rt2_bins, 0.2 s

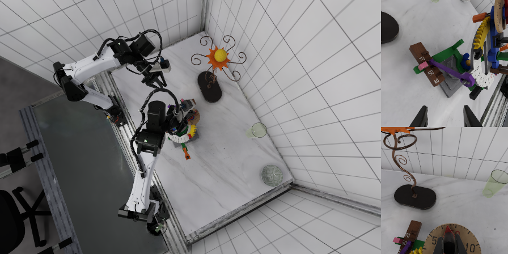R 378 10 313, 87 8 -49, 12 -99 4, 12. L 323 211 242, 32 -73 -60, -59 -65 48, 39. Camera 297 -149 976, 8 16 -98, 89 -45 0

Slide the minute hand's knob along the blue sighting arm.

0 127 124 127 127 130 128 255 128 128 128 128 128 128 155
